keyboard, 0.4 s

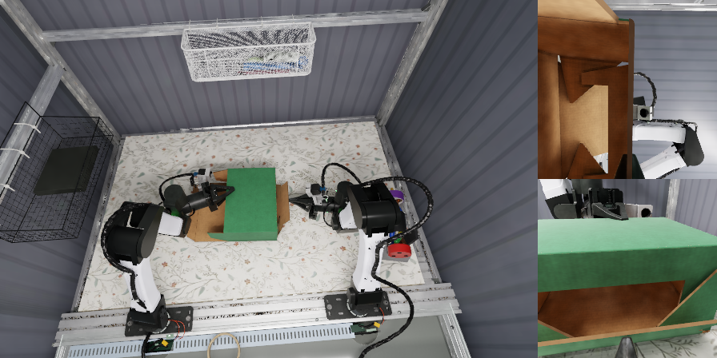R 69 890 435, -99 4 14, 14 -1 99, 0. L -140 841 453, 93 1 36, 1 -100 0, 3. Camera 962, -1 86 51, 100 1 0

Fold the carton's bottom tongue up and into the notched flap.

R> w1 L> d2 r13 w2 i3 e1 l1 x3
